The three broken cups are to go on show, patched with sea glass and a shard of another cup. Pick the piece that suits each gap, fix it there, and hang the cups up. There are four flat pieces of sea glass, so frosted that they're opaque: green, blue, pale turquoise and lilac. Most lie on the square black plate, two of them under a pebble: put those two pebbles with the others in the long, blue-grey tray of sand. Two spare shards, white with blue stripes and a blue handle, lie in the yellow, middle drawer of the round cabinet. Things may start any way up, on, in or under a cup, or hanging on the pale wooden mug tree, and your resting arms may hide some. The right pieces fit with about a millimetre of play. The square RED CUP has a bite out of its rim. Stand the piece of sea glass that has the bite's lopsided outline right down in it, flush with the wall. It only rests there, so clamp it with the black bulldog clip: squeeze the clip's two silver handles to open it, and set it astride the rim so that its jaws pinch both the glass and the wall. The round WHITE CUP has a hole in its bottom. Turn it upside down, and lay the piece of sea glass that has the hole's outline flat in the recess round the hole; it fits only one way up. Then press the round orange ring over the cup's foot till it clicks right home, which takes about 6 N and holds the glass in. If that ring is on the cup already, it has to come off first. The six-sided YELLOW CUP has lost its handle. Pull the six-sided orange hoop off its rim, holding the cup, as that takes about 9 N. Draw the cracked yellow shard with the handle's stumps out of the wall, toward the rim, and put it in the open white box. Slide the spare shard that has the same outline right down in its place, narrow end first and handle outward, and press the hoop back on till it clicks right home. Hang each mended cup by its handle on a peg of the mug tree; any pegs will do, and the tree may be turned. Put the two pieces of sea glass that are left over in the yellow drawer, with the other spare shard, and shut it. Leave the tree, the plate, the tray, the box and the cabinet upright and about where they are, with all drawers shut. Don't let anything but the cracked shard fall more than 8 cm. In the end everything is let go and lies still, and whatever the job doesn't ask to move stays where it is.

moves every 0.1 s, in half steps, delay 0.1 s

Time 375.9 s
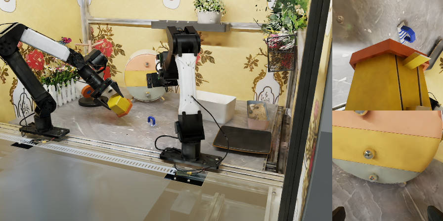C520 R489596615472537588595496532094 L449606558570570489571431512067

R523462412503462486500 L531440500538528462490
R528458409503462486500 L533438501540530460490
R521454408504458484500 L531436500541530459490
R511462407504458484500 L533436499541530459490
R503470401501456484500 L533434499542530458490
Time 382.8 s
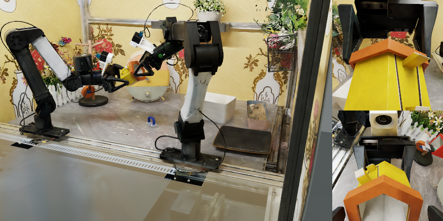C520 R471568549422555530513467593094 L464578552598492481484532407067

R489520506
R487522504
R492520503
R496516501
R497514500
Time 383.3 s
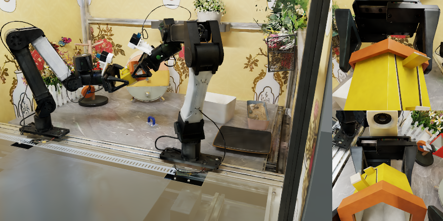C520 R469569550422555531514467593094 L464578552598492481484532407067

R499514499
R499516499
R499516499
R499512499497500500475
R499506499500500500475
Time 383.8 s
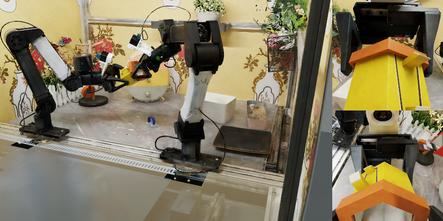C520 R469571550423556531514468594081 L464578552598492481485532407067

R500502500501500501487
R499500501501500501491
R499498501501500501491
R499498501501500501490 L499496499
L499496499
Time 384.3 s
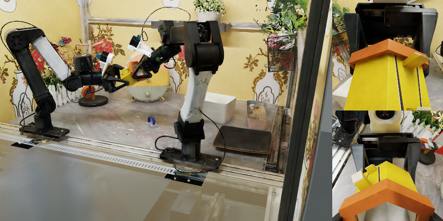C520 R469571550423556531514468594080 L464578552598492481485532406067

L499496499
L499496499
L499496499
L499496499
L499496499
L499496499
L499496499
R508492497 L499496499
R516486493 L499496499
R523480489 L499496499
R530474484
R547464479
R562454474
R551462477
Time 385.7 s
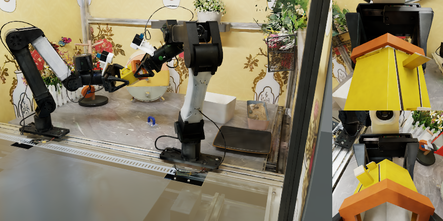C520 R475568550423555532517468593080 L464577552598491481485533407067

R520474472501494499490 L500508500
R501484473499490501490 L501512501
R499484479499492501490 L501512501
R497482483500492503490 L501512501
R497480486503494503490 L501512501
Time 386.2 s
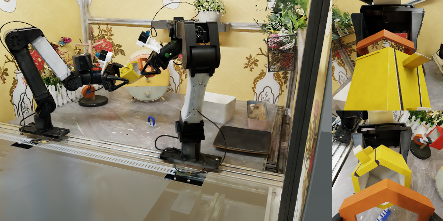C520 R478567548424556532516469594080 L464576552598490480485533407067

R497482489503494503490 L501512501
R499488490 L501510501
R500492494 L500508500
R501496499 L499506501
L499506501
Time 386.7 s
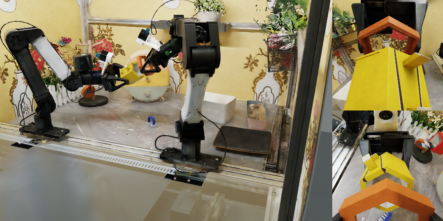C520 R477565546422555530513468594080 L464577552598491481485533407067

L499506501
L500506500
hold
hold
hold
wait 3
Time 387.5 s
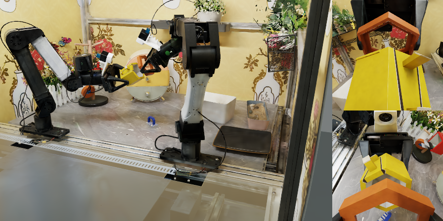C520 R477565546422555530513468594080 L464578552598492481484532407067

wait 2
R518526499493506490490
R537550494487510479490
R542560491484510476490
R549576487479512470490
R555590484475512466490
R551588483475512469490
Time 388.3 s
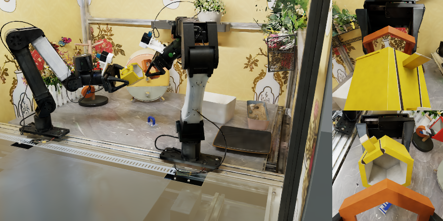C520 R484570546430564532516470594080 L464578552598492481484532407067

R555598479472512466490
R558602476470512465490
R554594477473512467490
R557596477472512466490
R559596477472512463490
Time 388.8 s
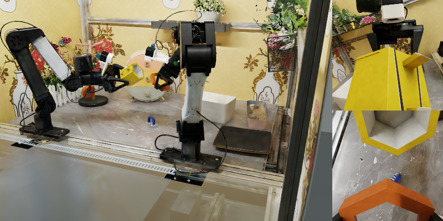C520 R494585544446580528520479596080 L464578552598492481484532407067

R554588477472510466490
R558592473470512465490
R562594472470512465490
R558588473473512467490
R559588472472512466490
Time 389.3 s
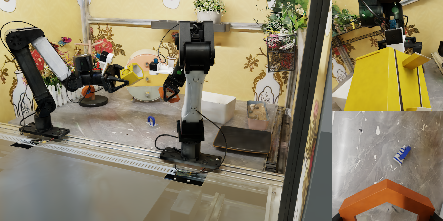C520 R503596542462590521524487596080 L464578552598492481484532407067

R562590474473512465490
R558580476476510467490
R561584476475512466490
R562584474475512463490
R557578474476512467490
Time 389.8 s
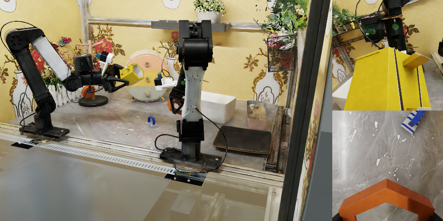C520 R512609540479597512528494596080 L464578552598492481484532407067

R557584474476512467490
R557588474479514467490
R552586473477512469490
R542584475482510476490
R533578482487508482490
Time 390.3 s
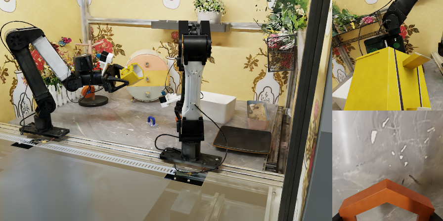C520 R520623538495600503533499594080 L464578552598492481484532407067

R524570482492506486490
R517560483492504489490
R513540484494504492490
R511528483493502493490
R508520477492502494516
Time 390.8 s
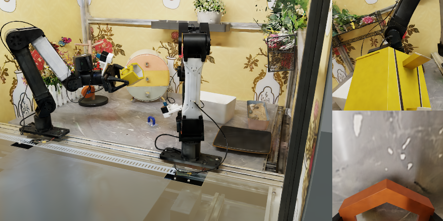C520 R521631539498600503534498594080 L464578552598492481484532407067

R508520472489502494516
R508520469489502494512
R508520469487502493500
R507516473489502494500
R504508482492502497500
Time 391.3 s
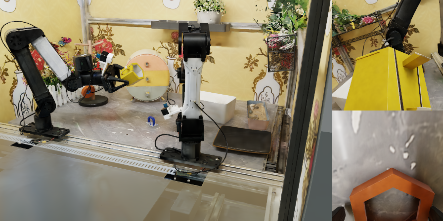C520 R522633537500600501535499594094 L464578552598492481484532407067

R499476484496500499500
R493448484499498499500
R477410477508492500500
R462380476520486497500
R443370466527478499500
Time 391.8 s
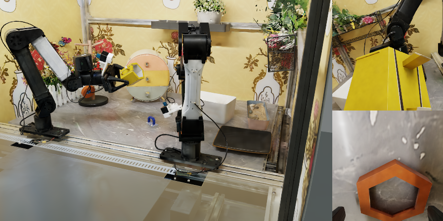C520 R520623535502600504532495595094 L464578552598492481484532407067

R436376453525478497500
R432384449525478497460
R432388452525480497460
R432386463527482496460
R432386475530486496478
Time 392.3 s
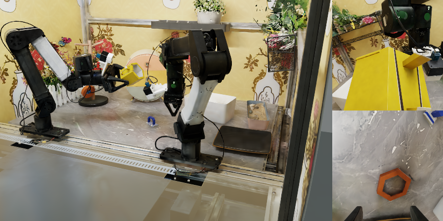C520 R504600527499597525510476596046 L464578552598492481484532407067

R429386489533488496488
R428388499534490497500
R426390511534492497500
R424390520535492499500
R422390530537492500500
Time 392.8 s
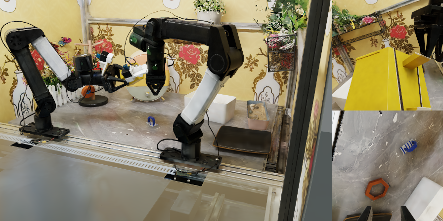C520 R486580525497591542493458591034 L464578552598492481484532407067

R421390534537490500500
R417392541537488500500
R412396545537486500500
R435426542530488501500
R462454535523492500500
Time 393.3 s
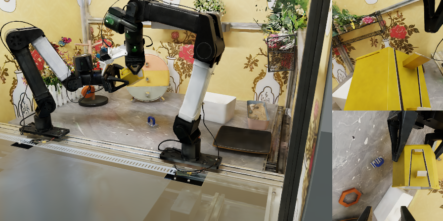C520 R468563532493582557484443580034 L464578552598492481484532407067

R480472528517494503500
R477474525514494506500
R475476525513494507500
R473478527513496507500
R473478527513496507500
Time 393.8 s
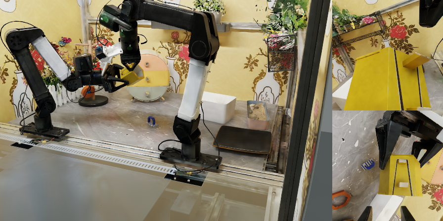C520 R466563534493580560480440578034 L464578552598492481484532407067

R476476524513496507500
R482474521511496508500
R486474517511498508500
R487474516510498510500
R487476513508498508500
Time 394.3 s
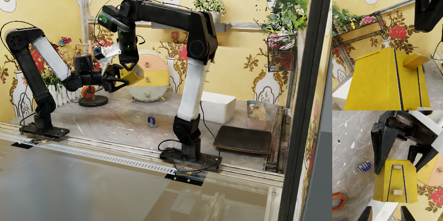C520 R464563536492579561479439576034 L464578552598492481484532407067

R489476511508498508500
R492478508508500508500
R493480507507500507500
R497486503504500504500
R499490501
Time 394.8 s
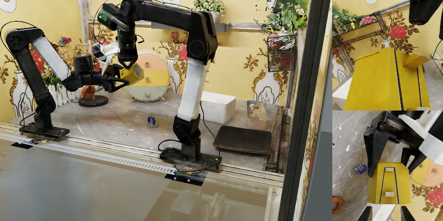C520 R463561538490577564480436574034 L464578552598492481484532407067

R501494499
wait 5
R500510506
R499520513
R496528518499502501500
R494528514
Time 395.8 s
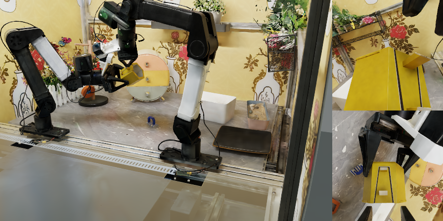C520 R463560539490575565481435573034 L464578552598492481484532407067

R493528513
R492526511
R492532511
R492530508
R490530507
